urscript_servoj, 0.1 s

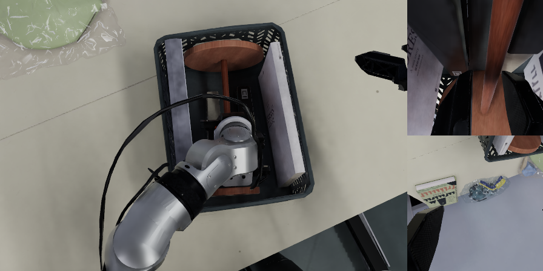R joints -128 -103 86 25 -57 -80 5, 294 -283 282, 67 23 -71, 3 94 33, 83. L joints -98 10 -86 32 45 -28 -53, 344 -94 71, 47 -16 -87, 34 94 0, 22. Camera 151 37 833, 24 -10 -97, -39 -92 0
servoj([-2.2387, -1.8021, 1.5025, 0.4441, -0.9879, -1.4012, 0.0861]) # right
rq_move(2) # right
servoj([-1.7081, 0.1685, -1.4982, 0.5598, 0.7934, -0.4874, -0.9235]) # left
rq_move(187) # left

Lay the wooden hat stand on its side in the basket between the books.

rq_move(0) # right
servoj([-1.8077, 0.2884, -1.4124, 0.4318, 0.6790, -0.5441, -1.0165]) # left
rq_move(185) # left
